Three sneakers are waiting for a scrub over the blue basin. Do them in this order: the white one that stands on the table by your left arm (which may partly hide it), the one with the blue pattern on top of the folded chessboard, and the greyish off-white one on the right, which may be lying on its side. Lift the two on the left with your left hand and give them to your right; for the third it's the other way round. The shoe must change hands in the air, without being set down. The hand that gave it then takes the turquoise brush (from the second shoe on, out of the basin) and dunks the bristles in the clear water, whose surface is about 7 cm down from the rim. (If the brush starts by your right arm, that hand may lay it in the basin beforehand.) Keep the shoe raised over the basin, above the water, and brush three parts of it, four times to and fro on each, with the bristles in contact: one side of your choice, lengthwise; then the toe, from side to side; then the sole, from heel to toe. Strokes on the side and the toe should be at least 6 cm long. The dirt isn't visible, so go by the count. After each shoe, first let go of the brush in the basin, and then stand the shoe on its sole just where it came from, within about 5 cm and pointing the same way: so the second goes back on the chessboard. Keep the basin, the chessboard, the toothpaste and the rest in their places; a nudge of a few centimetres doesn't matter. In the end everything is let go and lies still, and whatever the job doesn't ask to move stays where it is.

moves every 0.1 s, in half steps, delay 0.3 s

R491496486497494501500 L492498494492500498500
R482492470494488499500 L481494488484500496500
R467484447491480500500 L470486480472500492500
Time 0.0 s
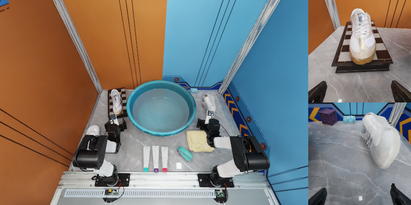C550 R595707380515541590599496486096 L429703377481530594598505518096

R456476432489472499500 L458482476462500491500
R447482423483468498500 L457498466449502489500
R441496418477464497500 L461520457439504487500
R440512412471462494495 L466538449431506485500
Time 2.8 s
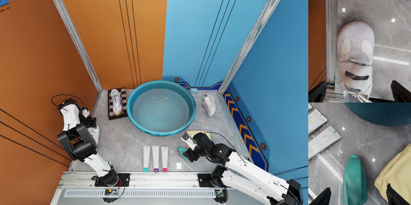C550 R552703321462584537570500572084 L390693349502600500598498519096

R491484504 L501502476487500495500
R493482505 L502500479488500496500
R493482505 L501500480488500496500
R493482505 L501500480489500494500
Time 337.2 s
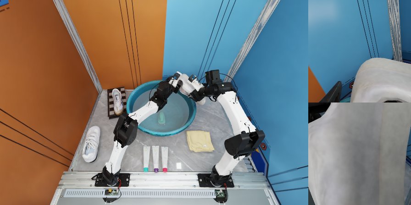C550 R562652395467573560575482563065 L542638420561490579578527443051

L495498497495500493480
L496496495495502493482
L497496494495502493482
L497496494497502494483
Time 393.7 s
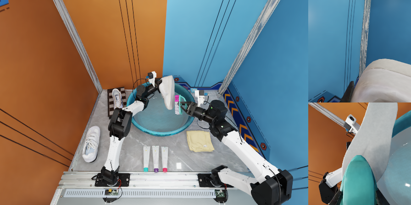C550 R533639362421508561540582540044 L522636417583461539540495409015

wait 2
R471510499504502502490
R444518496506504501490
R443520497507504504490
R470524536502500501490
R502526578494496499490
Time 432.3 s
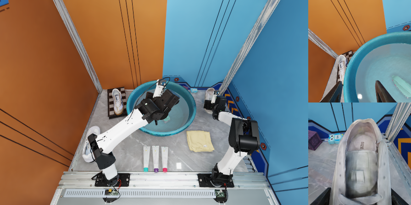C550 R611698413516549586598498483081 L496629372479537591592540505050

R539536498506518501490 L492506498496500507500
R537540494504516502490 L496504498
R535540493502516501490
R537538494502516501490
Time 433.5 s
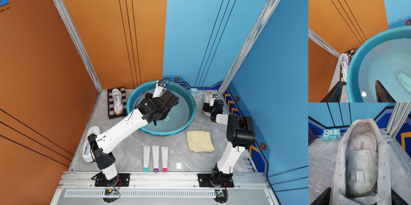C550 R612705414517546587598499481081 L494630372478538590590544504050

R531522491499514502490
R522514493499510502490
R510502498
R501494503
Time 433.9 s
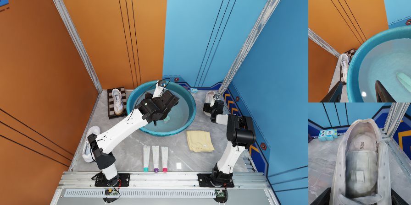C550 R615708414521546586597499477081 L494630372478538590590544504050

R496494503
R497496501
hold
hold
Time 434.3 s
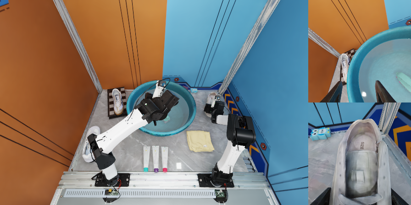C550 R617708413523546586597500474081 L494630372477538590590544504050

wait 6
R497510501
R497522501
R498538499499496497490
R500556500
R499550497
R498534499
R500516500
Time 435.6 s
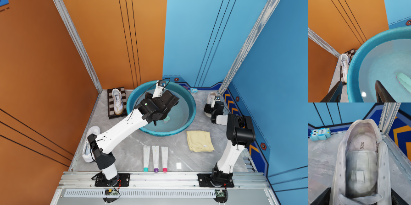C550 R617711413523545586597500474081 L494630372478538590590544504050

R498518499
R498518499
R499518497
R499518497497498501515
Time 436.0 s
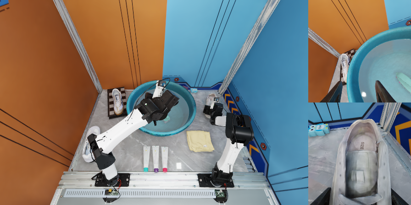C550 R617713413523545586597499474081 L494630372478538590590544504050

R500518496497498501515
R498518495495498502514
R498522490492500503500
R499524488490500502500
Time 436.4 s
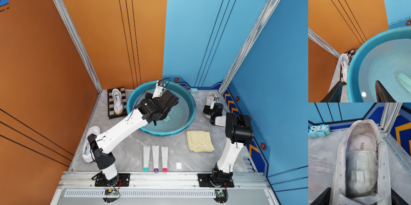C550 R617713414523542588597499475094 L494630372478538590590544504050

R499524488490500502500
R499524488490500502500
R499520488490500502500
R498504483490500502500
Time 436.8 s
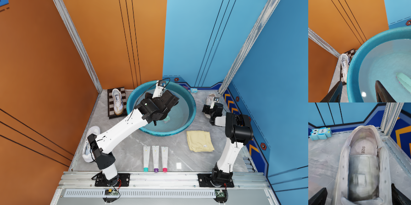C550 R617713415522541588597499476094 L494630372478538590590544504050

R495486475492500503500
R492460462492502503500
R491430457495502502500
R491374461
R490330468510502498500
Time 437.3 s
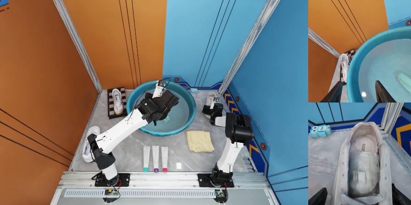C550 R616714411522546586597499476094 L494630372478538590590544504050

R491332478510500498500
R493354487507500499500
R496404498
R496446500
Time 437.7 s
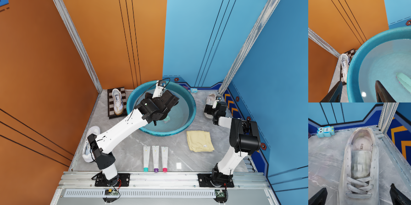C550 R615697405522546586597499476094 L494630372478538590590544504050

R496464498
R496460503
R498452508510502498500
R499448511513502497500
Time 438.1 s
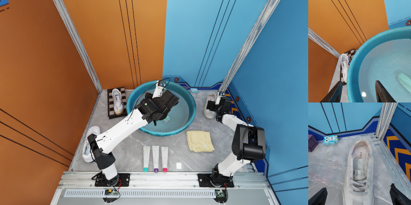C550 R615691404521549584597499476094 L494630372478538590590544504050

R502446510513502497500
R500452509512502499500
R500468504509502500500
R499490502
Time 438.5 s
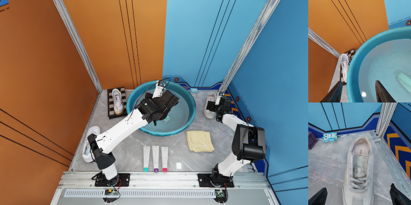C550 R615689404521549585597499476094 L494630372478538590590544504050

R498506499
R498508499
R498508499
R500508500
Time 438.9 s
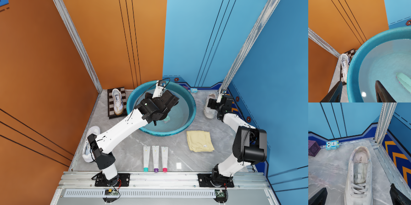C550 R615684405522545587597500476094 L494630372478538590590544504050

R500508500
R500508500
R500508500
R500508500
R500508500
R500508500
R501508498
R499510497
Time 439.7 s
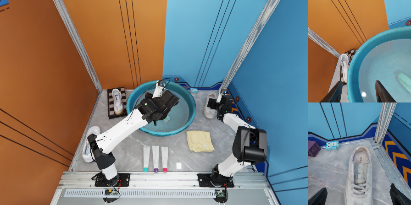C550 R615684405522545587597500475095 L494630372478538590590544504050

R499510497
R500506500
hold
hold
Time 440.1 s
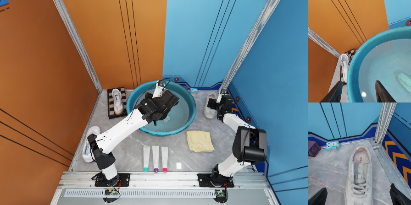C550 R615684405522545587597500475095 L494630372478538590590544504050

hold
hold
hold
hold
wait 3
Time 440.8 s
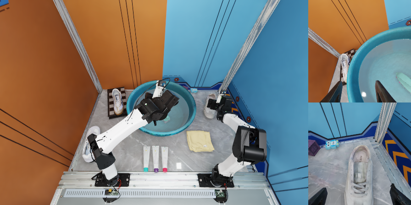C550 R615685405522545586597500475095 L494630372478538590590544504050

hold
hold
hold
hold
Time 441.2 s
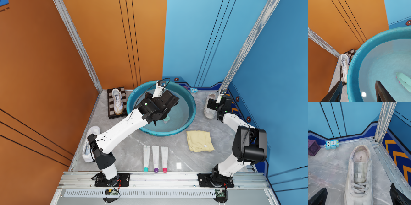C550 R615685405522545586597500475095 L494630372478538590590544504050

done
